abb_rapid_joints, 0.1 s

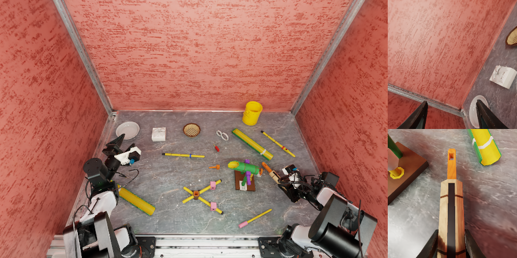R joints -39 76 26 -22 -43 -63, 245 -357 42, 61 38 -70, 53 -85 0, 28. L joints 23 67 21 50 41 60, 347 330 235, 95 -32 3, -13 -45 -89, 60. Camera -116 61 883, 63 -1 -77, 0 -100 1
T_ROB_R: MoveAbsJ [-38.8,75.5,26.4,-21.9,-43.5,-62.9], vmax, fine, tool0;
T_ROB_R: g_MoveTo 27.8;
T_ROB_L: MoveAbsJ [23.0,67.2,20.7,49.7,41.4,59.9], vmax, fine, tool0;
T_ROB_L: g_MoveTo 60.3;

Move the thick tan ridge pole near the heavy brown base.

T_ROB_R: MoveAbsJ [-38.4,77.2,25.1,-18.8,-43.1,-62.3], vmax, fine, tool0;
T_ROB_R: g_MoveTo 0.0;
T_ROB_L: g_MoveTo 60.9;
